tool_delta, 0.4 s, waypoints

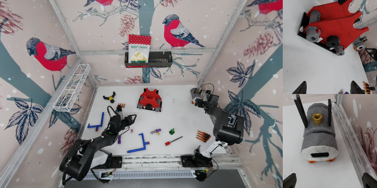R 515 793 565, 19 63 75, 97 -2 -24, 92. L -85 773 416, 60 35 72, 64 -76 -16, 60. Camera 897, -2 77 64, 100 2 0

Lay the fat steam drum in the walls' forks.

R509485528507504496501 L499499500500500500501
